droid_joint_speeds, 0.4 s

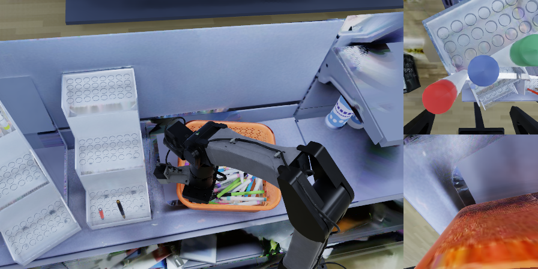R joints 35 103 69 -60 -2 -28, 237 -131 50, -9 -1 -100, 89 -45 -7, 21. L joints 13 77 98 -85 7 12, 270 357 302, 43 -1 -90, -1 -100 1, 92. Camera -75 7 893, 49 -18 -85, -20 -97 9

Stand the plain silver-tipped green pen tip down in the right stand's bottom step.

[0.01, 0.00, -0.01, 0.01, 0.01, 0.02, 0.78, 0.00, 0.00, 0.00, 0.00, 0.00, 0.00, 0.00]
